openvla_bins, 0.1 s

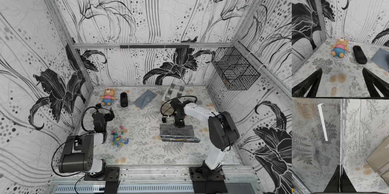R 223 209 901, -1 64 77, 3 -77 64, 2. L -297 96 890, -16 -56 82, 98 -19 6, 92. Camera 882, 0 -64 -76

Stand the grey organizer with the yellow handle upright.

129 131 129 128 129 127 0 128 128 128 128 128 128 255
